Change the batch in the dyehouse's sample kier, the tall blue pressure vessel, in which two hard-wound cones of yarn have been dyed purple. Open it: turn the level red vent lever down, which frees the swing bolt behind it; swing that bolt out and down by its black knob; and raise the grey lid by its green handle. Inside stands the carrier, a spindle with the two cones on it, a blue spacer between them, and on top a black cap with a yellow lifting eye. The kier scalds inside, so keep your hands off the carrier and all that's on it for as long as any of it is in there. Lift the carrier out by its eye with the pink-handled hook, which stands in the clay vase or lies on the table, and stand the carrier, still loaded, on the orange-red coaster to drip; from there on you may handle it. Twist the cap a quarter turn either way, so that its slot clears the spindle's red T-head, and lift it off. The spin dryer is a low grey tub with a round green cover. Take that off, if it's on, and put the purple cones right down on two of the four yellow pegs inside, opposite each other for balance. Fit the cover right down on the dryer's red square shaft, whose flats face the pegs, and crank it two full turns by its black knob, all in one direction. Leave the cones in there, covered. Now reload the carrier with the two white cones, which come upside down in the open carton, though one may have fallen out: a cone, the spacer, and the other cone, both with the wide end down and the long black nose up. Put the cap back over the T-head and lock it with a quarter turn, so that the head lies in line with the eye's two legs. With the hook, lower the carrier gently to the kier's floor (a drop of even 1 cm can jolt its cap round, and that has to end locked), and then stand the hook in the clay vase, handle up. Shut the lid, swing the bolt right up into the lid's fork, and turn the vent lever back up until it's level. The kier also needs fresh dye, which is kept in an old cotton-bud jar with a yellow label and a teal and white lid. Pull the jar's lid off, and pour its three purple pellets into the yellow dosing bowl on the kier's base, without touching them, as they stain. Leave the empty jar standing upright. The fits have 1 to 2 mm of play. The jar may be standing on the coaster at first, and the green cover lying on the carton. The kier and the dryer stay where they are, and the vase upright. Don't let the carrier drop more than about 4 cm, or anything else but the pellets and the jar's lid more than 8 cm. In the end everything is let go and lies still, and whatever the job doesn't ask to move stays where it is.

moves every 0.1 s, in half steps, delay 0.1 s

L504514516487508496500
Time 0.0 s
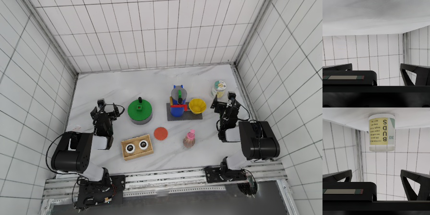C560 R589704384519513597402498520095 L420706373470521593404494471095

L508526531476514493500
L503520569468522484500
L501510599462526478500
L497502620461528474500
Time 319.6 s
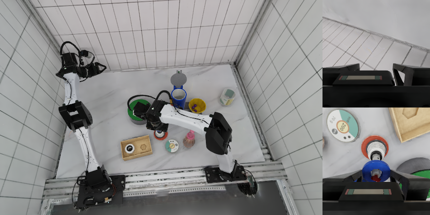C560 R497710339506597525402501519053 L410694431552554566419555520066

R496508501
R497508503
R494508503
R494502503
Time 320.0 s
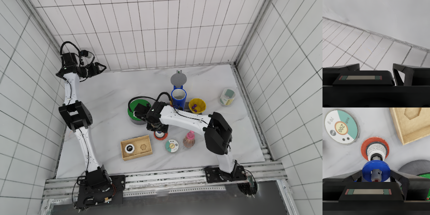C560 R497713339506597525402501519053 L410694431552554566419555520066

R494502503
R494506503504498499500
R497510503
R497514503
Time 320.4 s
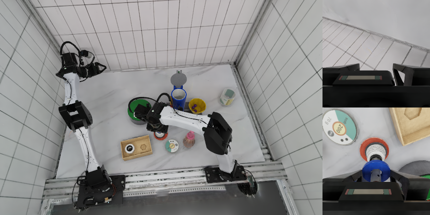C560 R497714339505597525402500519053 L410694431552554566419555520066

R499516501
R499518501
R497520503
R497520503
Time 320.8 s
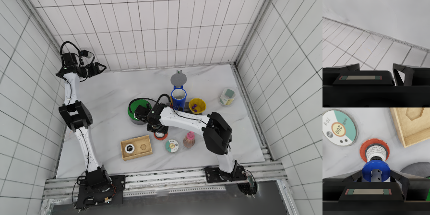C560 R497716339505597525402500519053 L410694431552554566419555520066

R494518503
R497520503
R499522501
R501526499
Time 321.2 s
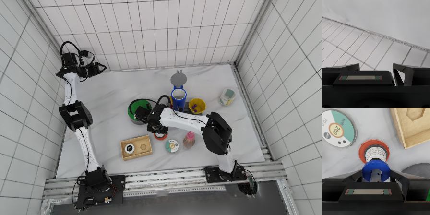C560 R497718339505597525402500519053 L410694431552554566419555520066

R500518500
R499512501
R499506501
R499506501
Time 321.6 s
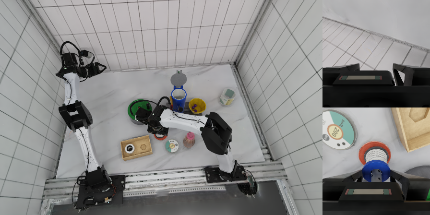C560 R497720339505597525402500519053 L410694431552554566419555520066

R500506500
R500506500
R500506500
R501506501
R501506501
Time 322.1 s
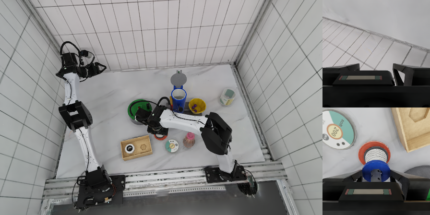C560 R497720339505596526402500518053 L410694431552554566419555520066

R501506501
R500506500
R500506500
R500504500
hold
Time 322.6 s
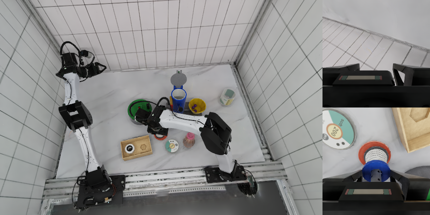C560 R497721339506596527402501518053 L410694431552554566419555520066

hold
hold
R500498500500500500517
R500498500499500499517
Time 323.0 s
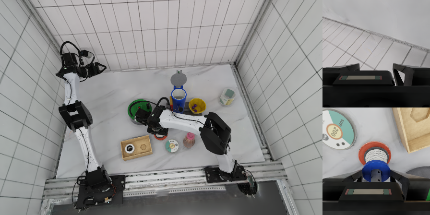C560 R497721339506596527402501518056 L410694431552554566419555520066

R500498500500500500511
hold
R497496500
R499496501
R503478497499500499500 L509496486500504506500
R506460492 L519492471498506510500
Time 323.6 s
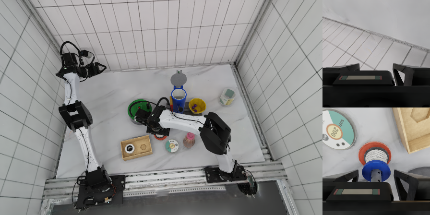C560 R497721339506596526402501518070 L410695431552554566419555520066

R507438485497498497500 L533486442500512520500
R513428476 L543468424507516530500
R519406476499484499500 L551464400508522537500
R526392478500470500500 L555472388507526541500
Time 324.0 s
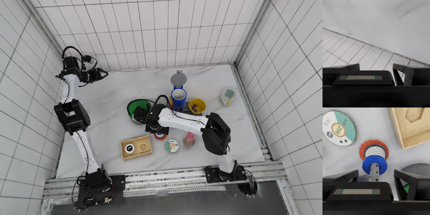C560 R496715338506596526401502516070 L414697419552562559417553519066

R544384485499452501500 L554496375502526542500
R558388491499438501500 L551518366495526541500
R568394492499430501500 L549530361490526541500
R572402494497424503500 L549532361488526539500
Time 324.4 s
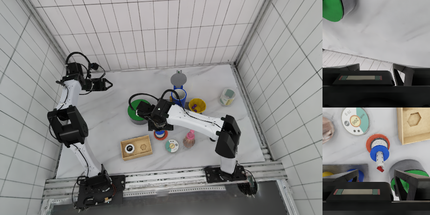C560 R501698337499596529400501495070 L425695397549571550413539529066

R572410494499420501500 L547534356488526539500
R568416492500418503500 L546534355485524539500
R571428492503418506500 L544534356485524539500
R574438495504420507500 L542536356485524539500
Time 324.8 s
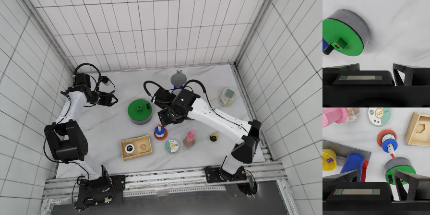C560 R510685339489595529406500465070 L433699377543580541411528537066

R571460498506432506500 L539542353481522538500
R562478501507442504500 L537544352481518538500
R538498499503458503500 L535544352480518539500
R518506499500470503500 L532544352480516539500
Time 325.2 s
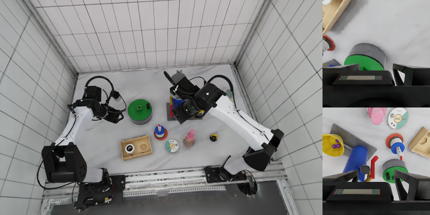C560 R524677341480594528422501438070 L443703351532590531414514549066

R500504497500480506500 L529542355480514539500
R496500496498486507500 L526544355478510538500
R493496496500492508500 L532546360480512536500
R493492498501496510500 L536546368481514532500
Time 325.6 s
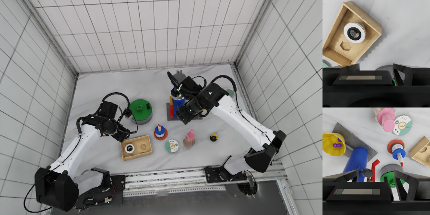C560 R527678341480595525428503431070 L453707328522595522421504561066

R493494498501496510500 L520550417487506524500
R493494498500498511500 L499552462491496517500
R493492498500498508500 L483542494496488513500
R494492500501498507500 L487528504498490510500
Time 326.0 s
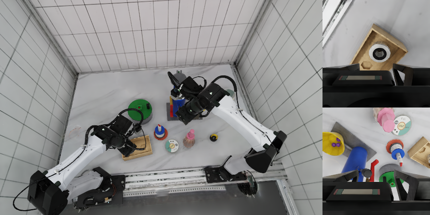C560 R526678341478594525429502430070 L458713314516598515427501568066

R494494500 L491518506500494508500
R497496500 L491514503497494508500
L490516498497496508500
L489516497496496510500
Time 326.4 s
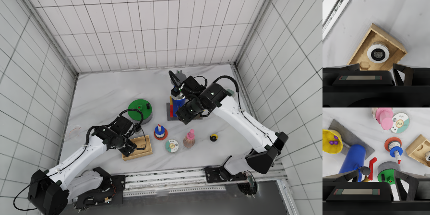C560 R525677341475593525429500429070 L458714315515598516425501566066

L492512497497498508500
L493508498497498506500
L496504499
hold
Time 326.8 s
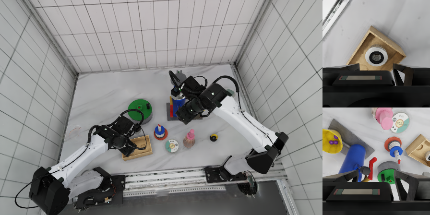C560 R525677341475593525429500429070 L457716315512598515424499565066

hold
hold
L503508503501500499500
L507514507503500497500
L507524510
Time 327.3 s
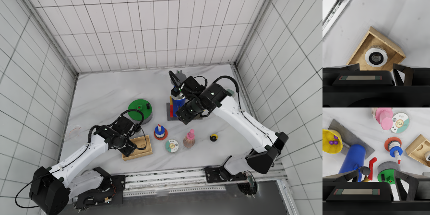C560 R525677341475594525429500429070 L457716315511598515424499565066

L508528511
L508526511
L508520511
L508516511506500497500
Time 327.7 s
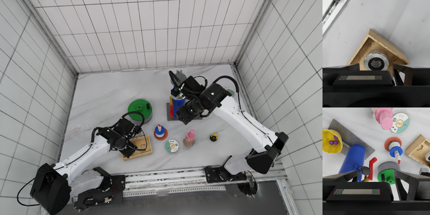C560 R525677341475594525429500429070 L457721315511598514424499565066

L506512506
L503512503501500499500
L500510500
L501508501
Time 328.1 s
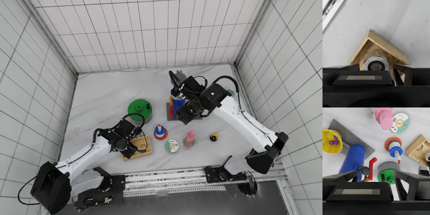C560 R525677341475594525429500429070 L457724315511598514424499565066

L501504501
L503500503
L503498503
L503498503
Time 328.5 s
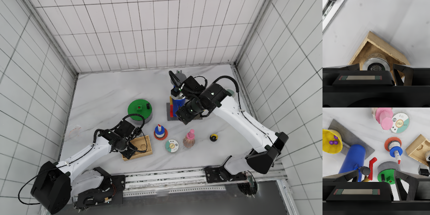C560 R525677341475594525429500429070 L457725315511598514424499565066

L503496503
L503496503
L503496503
L503496503
L503498503
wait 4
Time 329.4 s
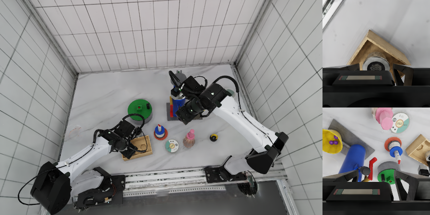C560 R525677341475594525429500429070 L457725315511598515424499565066

L500500500499502501477
L500500500499500501477
L500500500499502501488
L500500500499500501494
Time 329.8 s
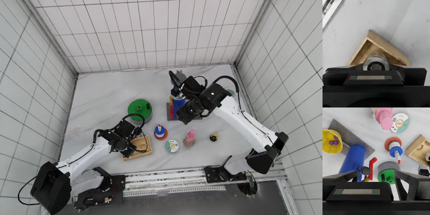C560 R525677341475594525429500429070 L457725315511598515424499565050

L500500500499500501494
L500500500500500500494
L500498500500500500504
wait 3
R489492506501504516512 L496482496499500501500
R477482514502508531512 L493466490497500503500
R481470515504514552507 L492444489496500504500
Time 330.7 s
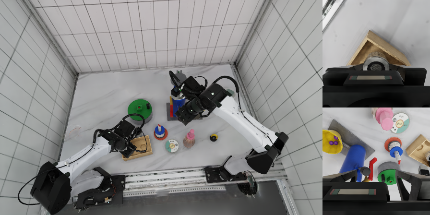C560 R526678341474593525429499430078 L457724315511598514424499565050

R486454514506518569500 L492430486
R494446511506520578500 L495422486497500500500
R494438514506520584500 L497420486496502499500
R493438518507520585500 L506416506500498483500
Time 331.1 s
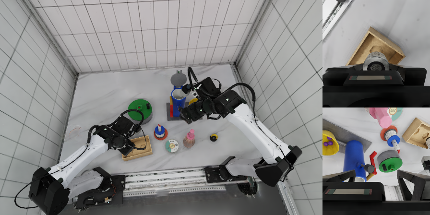C560 R529676342454584530423480439082 L457713315511598515424499565050

R493438521507520585500 L512414527505492468500
R494434523510518585500 L519424565511482448500
R494424525513518585500 L527432597515476432500
R495418530514518584500 L547432605514472425500
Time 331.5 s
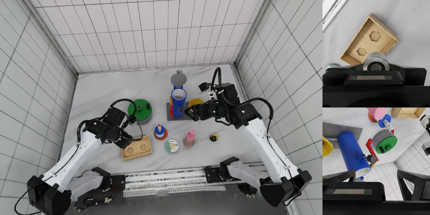C560 R533673344434563541425453453082 L457702321523595519419508557050

R498414533517518584500 L566424606515474421500
R502410534520520584500 L588406599515478415500
R507408533521522582500 L593396596513478412500
R509402533523524584500 L601386592510484410500
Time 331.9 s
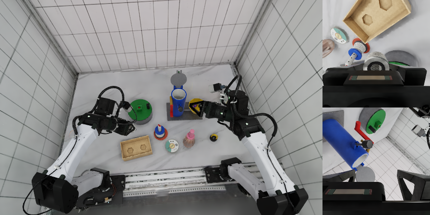C560 R536669349425536555440429464082 L463695335548583528417533544050

R515396536524528585500 L606380589508488408500
R514398534524528588500 L612372584507496407500
R515398530523530589500 L615364578507502407500
R512420533517532584500 L618356572506512408500
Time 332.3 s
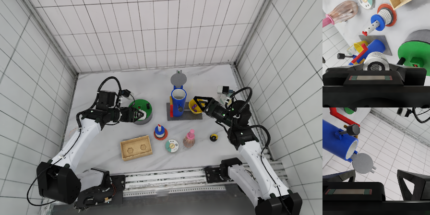C560 R537664354427508568463411471082 L476684348572560533431563535050

R511438531512532578500 L619350565504520410500
R488452525508520557500 L619348557503528414500
R469464519502508537500 L620350545503534419500
R470456507508502523500 L623356531502540428500
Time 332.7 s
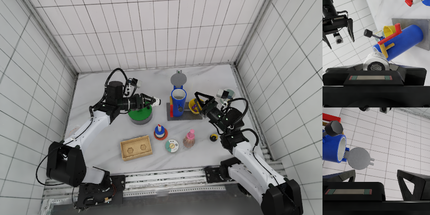C560 R535664359436492576487403478082 L493673360591531528461587531050

R484452498514502514500 L623362517501542435500
R497444497518504513500 L609390492499540448500
R500448497518502510500 L595420469496536459500
R499450496518500510500 L564446460498528472500
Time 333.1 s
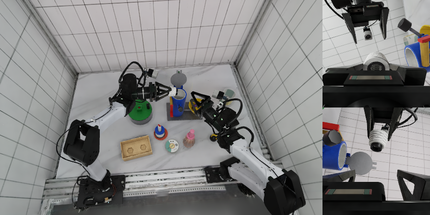C560 R532665360437491577490402481082 L512663365599506511491596527050

R499452496517500509500 L544460465497522480500
R499454496517500509500 L519462479503514486500
R497458497514500509500 L506460486509508489500
R497460497513500507500 L500462492513506490500
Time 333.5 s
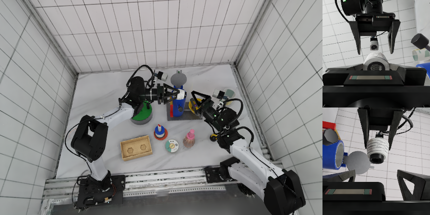C560 R532663360437489577491403479082 L520662361600501502499598519050

R497468497511500506500 L500464492513504490500
R499476499507500504500 L499464493514504492500
R500482500 L500466492514504492500
R500492500 L499468493513504493500
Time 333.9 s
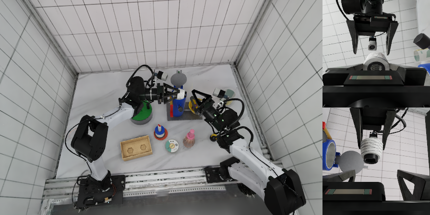C560 R531660359438483576494404474082 L520661361600499501501598520050

L499478493510504493500
R500504500 L499486496506502497500
R500504500 L497492497
R500504500
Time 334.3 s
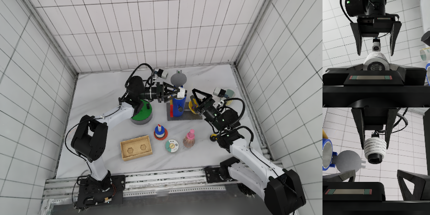C560 R531658359438482576495404473082 L520657360600496499504597525050

R500504500
R500506500
R500504500
R500504500
R500504500
R500504500
hold
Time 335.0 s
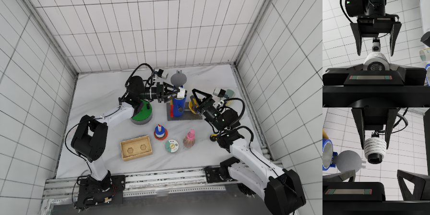C560 R531659359438483576495404474082 L520658360600497499504597524050

L500496500
L500494500
L500496500
L500496500
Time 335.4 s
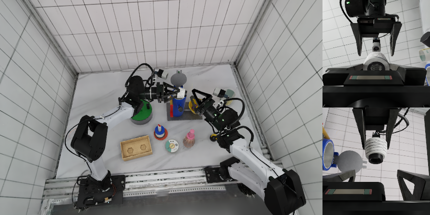C560 R531659359438483576494404474082 L520658360600497499503597524050

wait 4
R497500503
R493500504500498497500
R483498508503500497500
R474496511
R477498511
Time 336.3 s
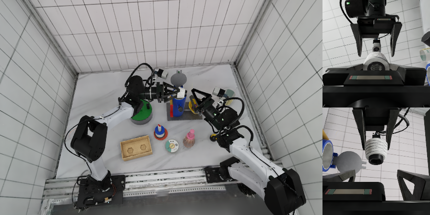C560 R530659360437484576494403475082 L520657360600497499503597525050

R483490508506504500500
R487486507507504502500
R483486505507504502500
R484486507508504500500
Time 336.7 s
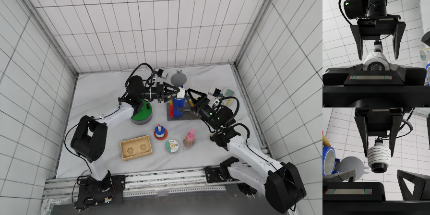C560 R526660360436486576494403477082 L520657360600497499503597525050

R491486506508504500500
R491488506508502500500
R489488503507500499500
R487490501507498499500
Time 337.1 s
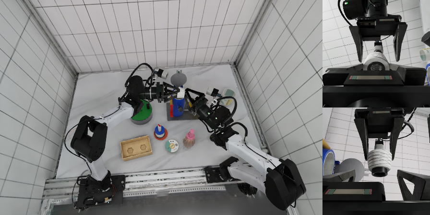C560 R524660361436486576494403477082 L520657360600497499503597525050

R492488500507500499500
R497492500507500499500
R499492501507500499500
R499492501507502499500
R499492501507502499500
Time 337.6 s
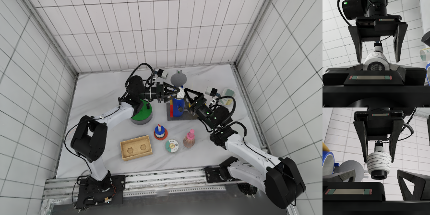C560 R523660361436486575494403477082 L520657360600497499503597525050

R499492501506502500500
R500492500
R500494500
R500496500
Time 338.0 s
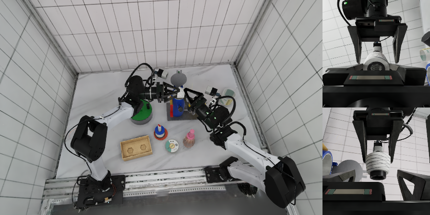C560 R523659361436485575494403475082 L520657360600497499503597525050

hold
hold
hold
hold
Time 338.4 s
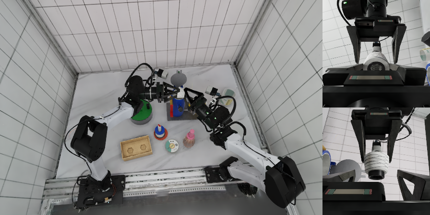C560 R523659361436484575494404474082 L520657360600497499503597525050

hold
R500502500500498500460
R500502500500498500460
R500500500500500500474
R501502501499500499494
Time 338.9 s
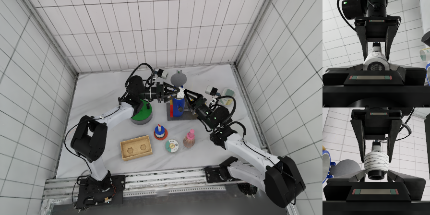C560 R523659361436483575494404474043 L520657360600497499503597525050

R501502501499500499495
R500502500499500499495
R500502500499500499505
hold
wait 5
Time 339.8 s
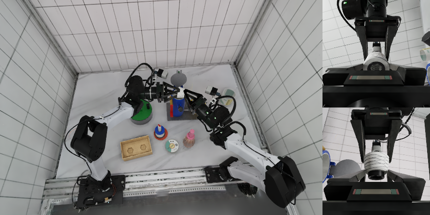C560 R523658361436484575494404474043 L520657360600497499504597525050

hold
hold
hold
hold
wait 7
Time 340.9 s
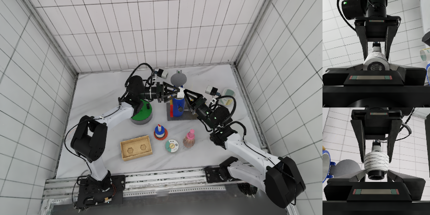C560 R523658361436484575494404474043 L520657360600497499504597524050

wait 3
L500502500500500500517
L500502500500500500517
L500502500500500500512
R500494497
